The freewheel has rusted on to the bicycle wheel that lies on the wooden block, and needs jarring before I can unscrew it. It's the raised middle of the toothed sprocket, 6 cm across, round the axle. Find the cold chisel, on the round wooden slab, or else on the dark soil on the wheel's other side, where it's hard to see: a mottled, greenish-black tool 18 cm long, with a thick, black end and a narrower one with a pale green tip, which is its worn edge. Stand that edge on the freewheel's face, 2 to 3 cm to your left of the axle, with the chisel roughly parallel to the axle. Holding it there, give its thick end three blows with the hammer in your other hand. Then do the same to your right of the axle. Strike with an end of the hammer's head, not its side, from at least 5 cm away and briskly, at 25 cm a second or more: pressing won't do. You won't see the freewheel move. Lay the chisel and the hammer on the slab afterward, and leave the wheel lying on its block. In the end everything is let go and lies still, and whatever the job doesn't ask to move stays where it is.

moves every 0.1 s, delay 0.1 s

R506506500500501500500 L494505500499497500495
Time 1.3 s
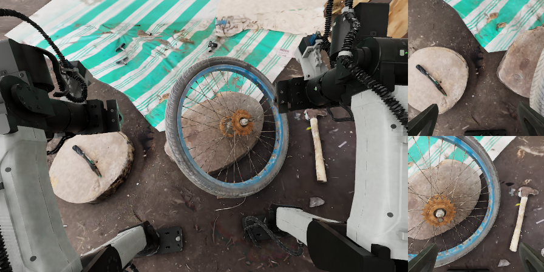C564 R553606326495588547599499511094 L434606314498589546600497509094

R512511499499502500500 L488509500498494500495
R520520499499504499493 L478517500497490499492
R525522498500504499493 L471521501497487499495
R527522498501503499491 L467523502496484499492
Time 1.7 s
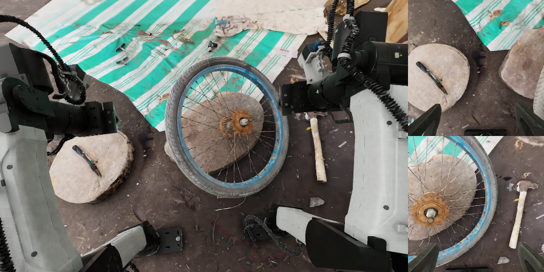C564 R559613326498591542600500505088 L429610313496590543599497516085

R527519499503503499495 L467523504496484500495
R525518500504502499494 L466524504497484500492
R524518500504501499500 L465524503497483500495
R525518501504501499493 L464524502497483500492
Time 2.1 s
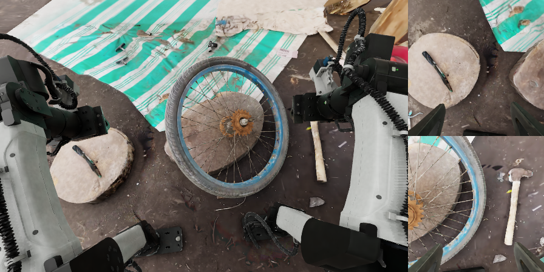C564 R569623324502592539600499498081 L420618313491592537595497531075

R525519501504500499495 L464523503497483500495
R525519502504500499493 L465524503497483499492
R525520502504500500495 L465525502497483499495
R526521503504500500494 L465525501497483500492
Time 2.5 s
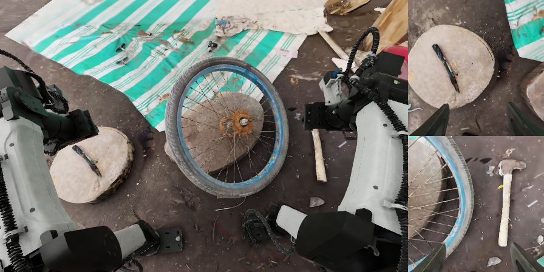C564 R579631323505592538600498492072 L410625313487594532589497545065

R527523503503500500500 L465525500497483500495
R527526504502500501494 L465525500497483500492
R527527504502500501495 L464525500497483500495
R517518505502498501500 L474519500498487500500
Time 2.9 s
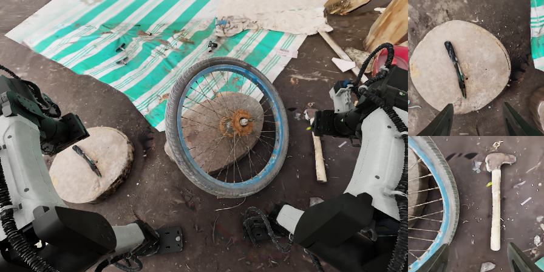C564 R589639322507592537599498488065 L400633313484595526581498558055

R515516505502498501495 L476517499498488500495
R514514505503498501495 L479516499498489500495
R515517503502499502500 L478517498498488500500
R510514502501499502500 L483514497498491500500
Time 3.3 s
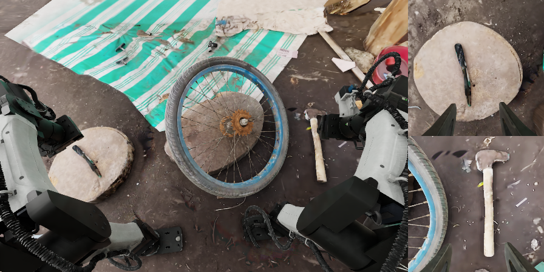C564 R595644322508592537599497486061 L394637314481595524575498566051

R507511503502498502500 L485512497498492500500
R506509503502498502500 L486511497498492499500
R506511501501498503500 L486512497498492499500
R505511501501498503500 L487511497498493499500
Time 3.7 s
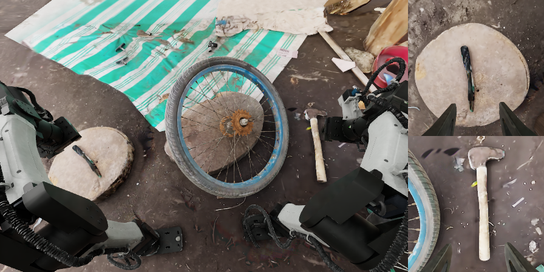C564 R598646322509592537599497485061 L391640313481596522572498570051

R503510502501498503500 L488508497499493500500
R503509502501499503500 L488508497499494500500
R503509502501499503500 L488509497498494500500
R502509501501499503500 L489509497498494500500
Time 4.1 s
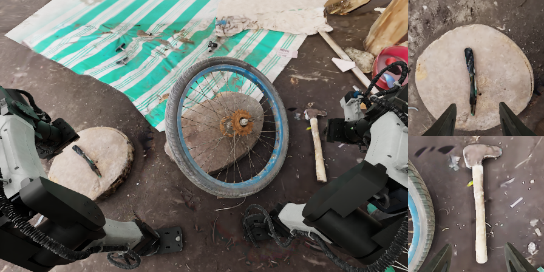C564 R600648322508593537599497485061 L389641313480596521569498572051

R500507501501498503500 L492507497498495500500
R498506501501498503500 L493505497498496500500
R497505501501498503500 L494504497498496500500
R496504501502498503500 L495504497498497500500
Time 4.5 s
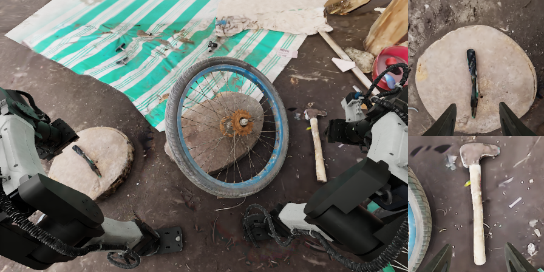C564 R601649322508593537599497485061 L388643314480596520568499573051

R496504501501498503500 L495503497499497500500
R496504501501498503500 L495502497499497500500
R497503501 L496502497
R497503500 L497502498
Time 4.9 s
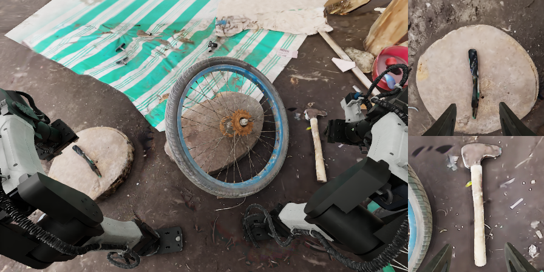C564 R601650322507592538599498486061 L387643313480596519567499574051

R498502500
hold
hold
hold
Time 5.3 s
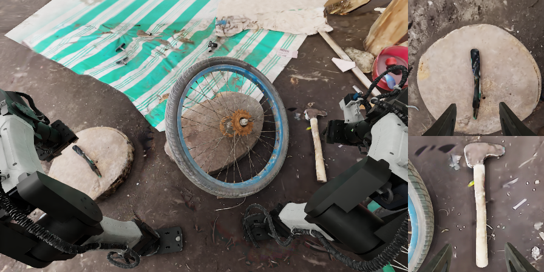C564 R600650322505592538599500486061 L387644313480596518566499575051

R501507501496500500495 L500503500498500498494
R502514503492500501495 L500507499496500495494
R504525505486500501500 L500513498493499492500
R506529506482501500500 L503518495490499488500
R508527507481501499500 L506523492489499486500
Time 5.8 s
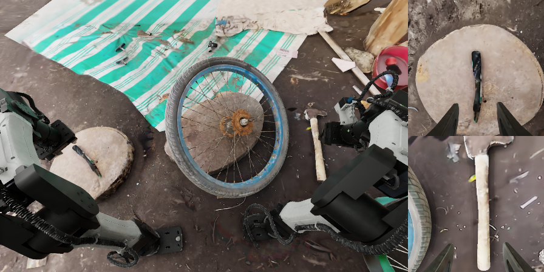C564 R600660323499596528599504488057 L384647314484598514565500576045

R510525506482502498500 L509526491488500485500
R510525503483503497500 L511526491490500487500
R508526500484503497500 L511525492492500489500
R506516499488502497500 L511515494495501491500
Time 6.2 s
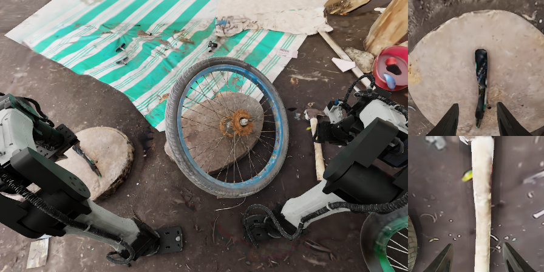C564 R601671326497599513599504488057 L384656313493600504564501577045

R507513499492502496500 L511515494497500493500
R508510501495502495500 L511516495498501494500
R508511502497502495500 L511518495498501494500
R506512501496501496500 L510517496498501494500
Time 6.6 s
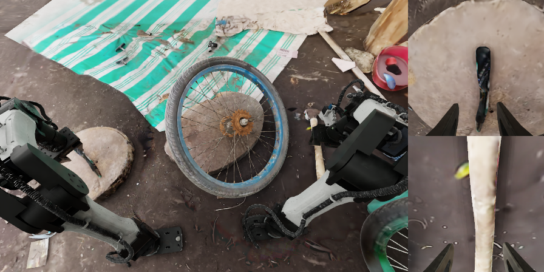C564 R602676326498600508599503488057 L385660311495600502564502577045

R504513499496501496500 L508517498499501495500
R501513497495501497500 L508517498499501496500
R500512495495501497500 L509517497499501496500
R500512495496501498500 L509516497499501496500
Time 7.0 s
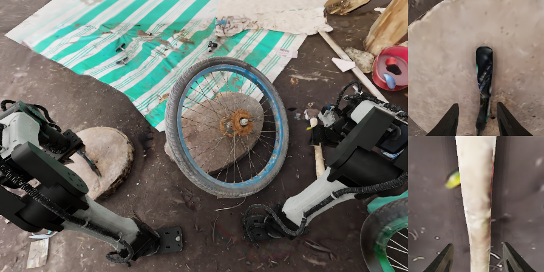C564 R602679327499600508599502488057 L385663311496600501564502577045

R500512495496502498500 L508515498499501496500
R500512495496502498500 L508516498499501495500
R500510495496501498500 L509514498499501495500
R500507495495501498500 L510512497499501495500
